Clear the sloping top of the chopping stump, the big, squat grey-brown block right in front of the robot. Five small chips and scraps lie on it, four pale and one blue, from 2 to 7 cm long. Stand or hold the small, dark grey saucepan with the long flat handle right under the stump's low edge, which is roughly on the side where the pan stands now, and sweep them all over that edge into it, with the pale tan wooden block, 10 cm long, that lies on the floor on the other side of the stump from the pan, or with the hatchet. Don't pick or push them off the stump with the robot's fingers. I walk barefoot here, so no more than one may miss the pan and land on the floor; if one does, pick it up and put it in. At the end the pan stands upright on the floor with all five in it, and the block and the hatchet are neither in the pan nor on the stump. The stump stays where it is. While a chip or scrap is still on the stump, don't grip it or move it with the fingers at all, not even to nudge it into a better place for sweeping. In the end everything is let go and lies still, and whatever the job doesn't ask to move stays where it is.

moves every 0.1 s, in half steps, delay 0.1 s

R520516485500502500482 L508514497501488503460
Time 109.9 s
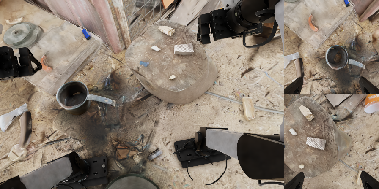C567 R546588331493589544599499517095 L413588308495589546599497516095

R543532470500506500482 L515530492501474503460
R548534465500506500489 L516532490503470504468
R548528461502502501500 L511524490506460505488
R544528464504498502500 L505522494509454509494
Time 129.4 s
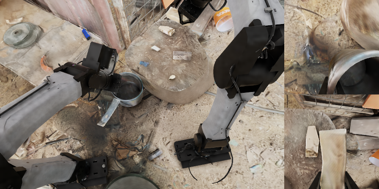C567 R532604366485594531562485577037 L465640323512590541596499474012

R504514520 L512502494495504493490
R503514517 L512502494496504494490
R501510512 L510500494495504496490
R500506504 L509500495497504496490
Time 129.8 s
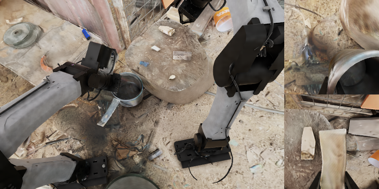C567 R533606369485594532562484577037 L465640323514591540596497473012

L509500495
L506498496
R500502496 L505498498
R500502496
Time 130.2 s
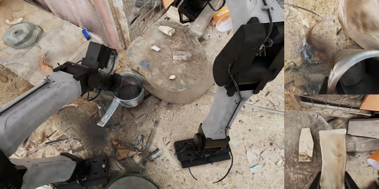C567 R533606369485593532562483577037 L466641323515591539596496472012

R500502496
R500502496
R499502497
hold
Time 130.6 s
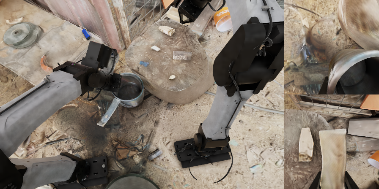C567 R533606369485594532562484577037 L466640323515591539596496472012

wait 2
R502506496494502504490
R503512495490502506490
R505518494486502506490
R503518495488502506490
R496514494494502504490
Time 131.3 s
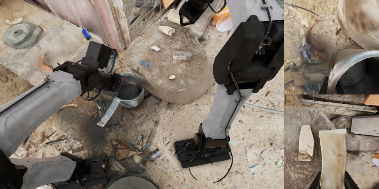C567 R534608368483595528563489577037 L466640323515591539596496472012

R494504495
R494502495
R493494497
R492490498
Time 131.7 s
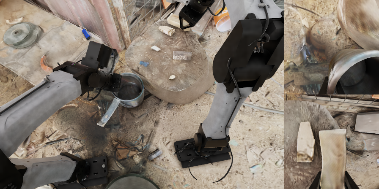C567 R534611367482595524563492577037 L466640323515591539596496472012

R492490498
R494490499
R494490499
R494490499
R496490500
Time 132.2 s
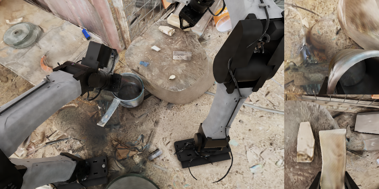C567 R534611367482595525563492577037 L466640323515591539596496472012

R498490499
R498490499
R498490499
R498490499
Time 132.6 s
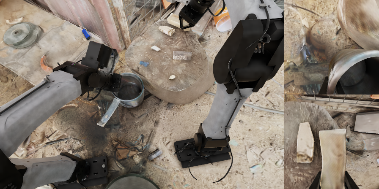C567 R534611367482595525564492576037 L466640323515591539596496472012

R498492499
R498494499
R498496499
hold
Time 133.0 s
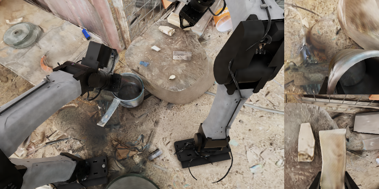C567 R534610367482595526564491576037 L466640323515591539596496472012

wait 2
R495502496
R491502491 L500498504
R485504481 L500498504
R480506477 L500498504
R475508470501498498490 L500498504
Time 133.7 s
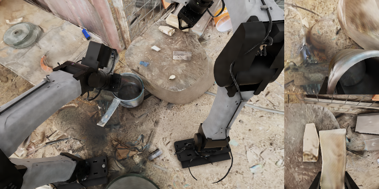C567 R531611364482595525563492577037 L466640323515591539596496472012

R472508466 L500498504
R468512460 L500498504
R467512458502500496490 L502498505
R464514456502500496490 L502498505
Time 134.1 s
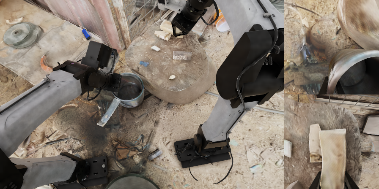C567 R525612357480595525561492579037 L466640323515591538596496472012

R462514455502498496490 L502498505
R461516452 L502500505
R464518451502500496490 L502500505
R464518451 L503500504
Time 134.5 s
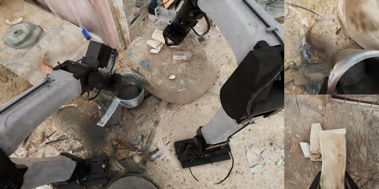C567 R517614347479595524558492581037 L466640323515591538596496472012

R464516451503502495490 L502498505
R464518451 L502500505
R464518451503504495490 L502500505
R466520450502506496490 L503500504
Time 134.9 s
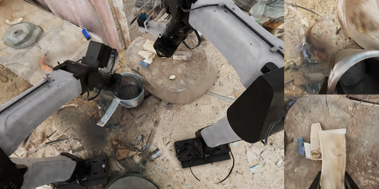C567 R510615338479595524556492582037 L466640323515591538596496472012

R466520450502506496490 L503500504
R467520449500508496490 L500500504
R464520450500508496490 L500500504
R465522448501508494490 L500498504
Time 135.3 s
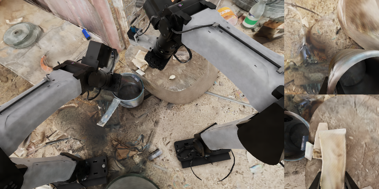C567 R501617326478595524555492583037 L466640323515591538596495472012

R464524450501510494490 L503500504
R478512467500510496490 L503498504
R490498484497510496490 L500498504
R507468508494512499490 L500498504
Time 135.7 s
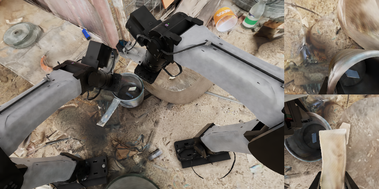C567 R495618318478595523554492584037 L466640323515591538596495472012

R514440518493510501490 L500498504
R539440534496502498490 L511496492
R565466540496496494490 L519492480
R582498533493490488490 L525490472
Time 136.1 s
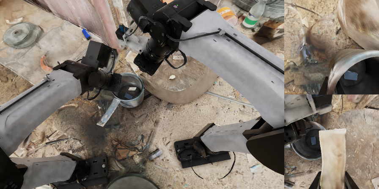C567 R497608321475593525558494581037 L466640323515591538596495472012

R584502529492484485490 L533486460
R580492532496480489490 L540484453
R574488536498480490490 L545482448501504494490
R576492537498478490490 L545480448502502492490
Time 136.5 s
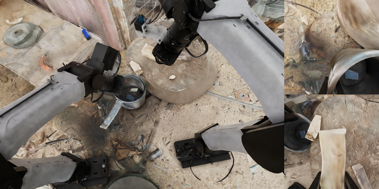C567 R513605328478594524556492582037 L470640319512592538596499473012

R576494537495476491490 L540480450503502490490
R575496534495476491490 L533480454503500493490
R577494535495476491490 L532482458503500493490
R576494532495476493490 L528486460
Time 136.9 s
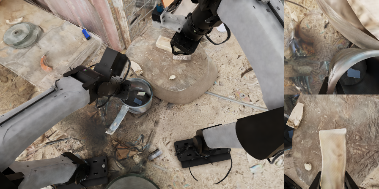C567 R525602334479595524551489586037 L476639314514592537596497472012

R574494531495478493490 L526488464
R576500532494478495490 L525488466
R575506529491476496490 L526490468
R567510526490478497490 L522490473505500498490
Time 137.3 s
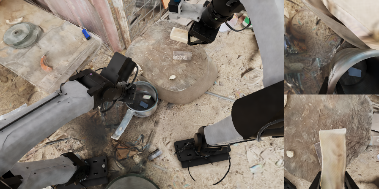C567 R537599340480595525545486588037 L481639310515592536596495472012

R546532515481482502490 L517488479507498499490
R522546504477486507490 L512490484506498501490
R510554498473490509490 L508490488508496502490
R506550496473494509490 L507490490508496502490
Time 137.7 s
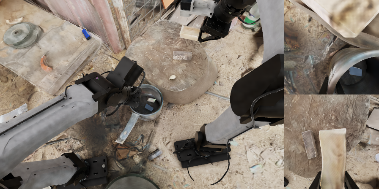C567 R543602343479596520540490591037 L484639307517592535596494471011

R507544495476496508490 L501490494508496502490
R506538492479498507490 L498490495509496504490
R504534491481498507490 L497492496509494504490
R503534488481500507490 L501492494509496504490
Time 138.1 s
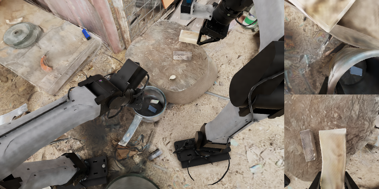C567 R543606343476596514539497592037 L488638305518592535595492470011

R504534487480500506490 L497492496508496506490
R505536485480500504490 L494494499508494506490
R503534484483500503490 L489496499507492508490
R503532484483500503490 L487496500506492510490
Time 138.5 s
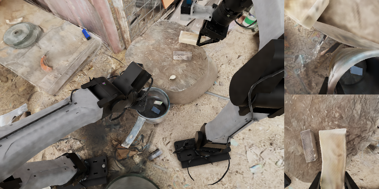C567 R543607343475596512539499592037 L490638304520591536595491469011

R505526489486500502490 L485496504506492510490
R505518494489500504490 L480496506506492510490
R505518494489500504490 L476496508507492512490
R505518494489500504490 L474496508507492512490
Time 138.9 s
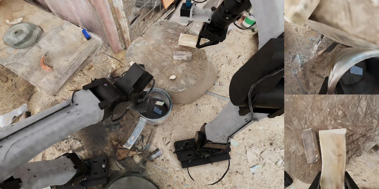C567 R543608342474596510539501592037 L492638303521591536595490469011

R505518494490500502490 L474496508507492512490
R505518494490500502490 L476496508506492512490
R502516492490498502490 L477496507506492510490
R501512494493498501490 L478498505505494509490
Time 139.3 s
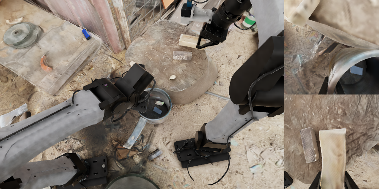C567 R544610342474596508539504592037 L491638304520591537595492469011

R499506493 L480498504503496508490
R498500495 L483498503502496505490
L484500501502496505490
L488500501
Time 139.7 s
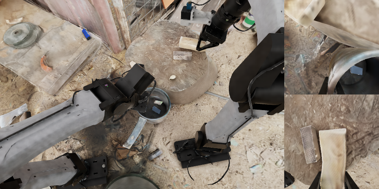C567 R544611341473596505539506592037 L490638304517591538595494471011

L492500498
L494500499
L496500498
hold
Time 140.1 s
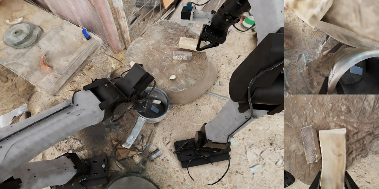C567 R544611341473596505539506592037 L489638304516591539596495472011

hold
hold
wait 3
L502500496
L502502496
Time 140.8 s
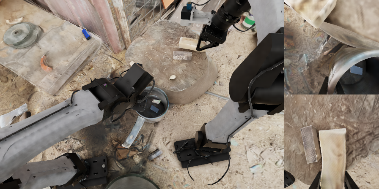C567 R544611341473596505539506592037 L489637304516591539596495472011

L502502496
L502504496
L502504496
R500500496499500497490 L502504496
R498502490498500495490 L502504496
R494504480498502495490 L501504498
R492504470498506495490 L501504498
R488506456500508496490
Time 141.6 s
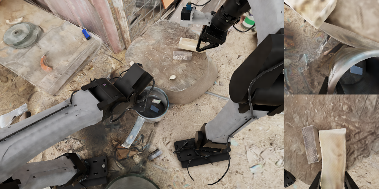C567 R543611338473596504539508592037 L489637304516591539596495472011

R486506455504510497490
R479514439501516498490
R474520430498520499490
R465528416493526501490
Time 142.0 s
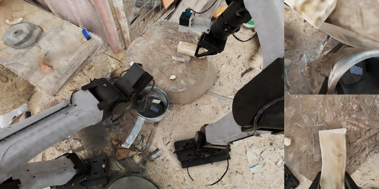C567 R540611330474596509545504589037 L489637304516591539596495472011

R463522424497532501490
R469526432490528502504
R461536428487528505500
R464532441492532503500
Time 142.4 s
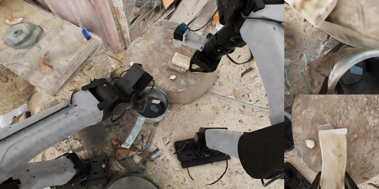C567 R535612320475595516556501583037 L489637304516591539596495472011

R467530449492526503490
R454534434487522505490
R452536434485524504490
R463532444485518504504
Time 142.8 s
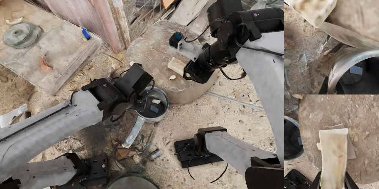C567 R530613313476594522563498578037 L489637304516591539596495472011

R460532441485518504500
R461526452491520500490
R471520468496518498490
R472512475503518499504
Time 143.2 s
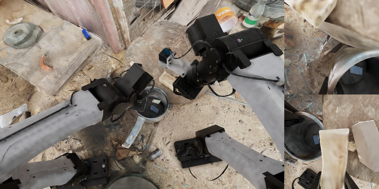C567 R520617300474595515564506577037 L489637304516591539596495472011

R476510486504518497500
R470514483504512495490
R480504495506512496490
R491496509507514499504
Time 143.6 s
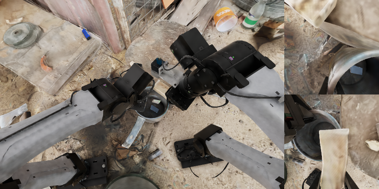C567 R517618295475596514566506575037 L489637304516591539596495472011

R504474524511514496500
R512452535514510494490
R510454534514506494490
R507472528512506494504
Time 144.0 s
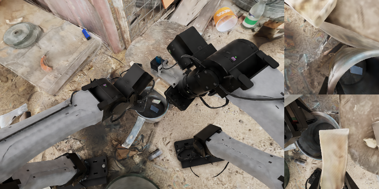C567 R516614295476596517569505573037 L489637304516591539596495472011

R509496518507504495500
R508500515505504494490
R505500518506504496490
R504498520506504496504
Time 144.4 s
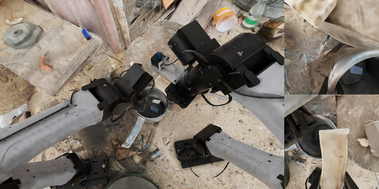C567 R517612296477596518569503572037 L489637304516591539596495472011

R500498518506502496500
R499498515505502498490
R497496512506500501490
R497494507505500503504
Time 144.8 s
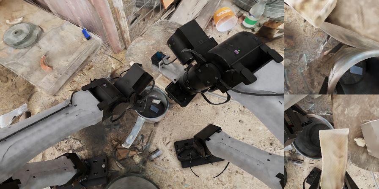C567 R518613297480596519570500571037 L489637304516591539596495472011

R496494505
R497496501502500501490
R498496499
R498498499501500503504
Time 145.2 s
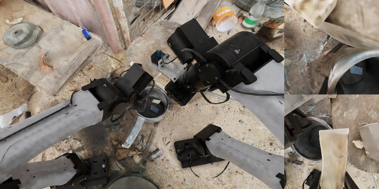C567 R517612298479596521570500571037 L489637304516591539596495472011

hold
R499500497500500500490
hold
R501502498498500499504
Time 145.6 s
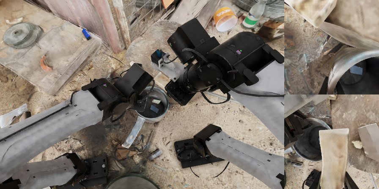C567 R517612298478595522570500571036 L489637304516591539596495472011

hold
R517504510498486490490
R532504522499472479490
R544506532500462471490
